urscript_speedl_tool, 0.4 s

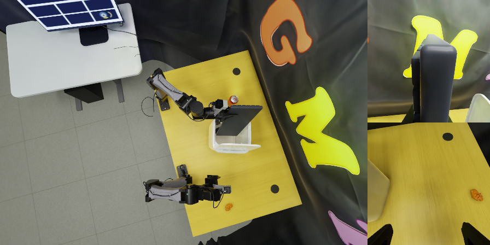R 199 1074 -210, 70 71 5, 7 0 -100, 83. L 233 839 161, 99 -14 0, -3 -23 -97, 20. Camera 1330, 0 99 14, 100 0 0

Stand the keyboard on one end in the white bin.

speedl(in_tool([0.000, 0.000, 0.000, 0.00, 0.00, 0.00]), a=5) # right
rq_move(25) # right
speedl(in_tool([-0.140, -0.010, -0.021, 0.01, -0.02, 0.05]), a=5) # left
rq_move(255) # left
